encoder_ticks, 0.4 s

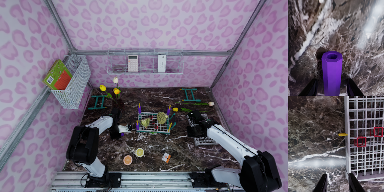R joints 18 76 48 -49 9 16, 251 -253 89, 26 -9 -96, -1 -100 9, 31. L joints -9 97 53 -45 0 67, 268 262 15, 0 0 -100, -97 -24 0, 44. Camera -81 59 886, 63 1 -77, 0 -100 -1
2248,2908,2597,1494,2156,2234,31,1949,3147,2645,1537,2043,2814,44

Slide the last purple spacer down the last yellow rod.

2135,2886,2558,1594,2058,2074,30,1949,3147,2645,1535,2043,2814,44
